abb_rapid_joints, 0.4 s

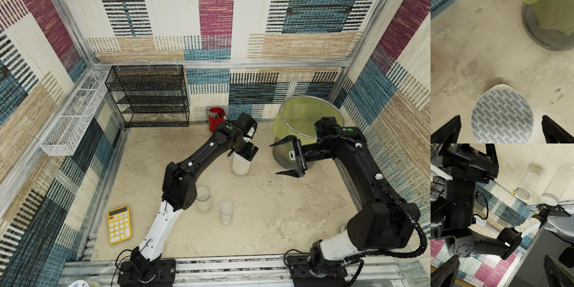R joints -1 86 85 -79 -65 64, 282 -160 295, 9 90 -42, -83 -16 -53, 94. L joints -42 138 138 -61 0 0, 436 -76 148, 36 -32 -88, -66 -75 1, 93. Camera -120 56 885, 63 -1 -78, -3 -100 -1
T_ROB_R: MoveAbsJ [-1.2,86.1,84.9,-78.5,-65.3,63.9], vmax, fine, tool0;
T_ROB_R: g_MoveTo 93.7;
T_ROB_L: MoveAbsJ [-42.0,137.6,138.2,-61.3,-0.4,-0.2], vmax, fine, tool0;
T_ROB_L: g_MoveTo 92.9;

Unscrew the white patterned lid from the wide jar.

T_ROB_R: g_MoveTo 94.0;
T_ROB_L: MoveAbsJ [-42.1,139.1,137.1,-60.7,-0.7,-0.3], vmax, fine, tool0;
T_ROB_L: g_MoveTo 93.7;
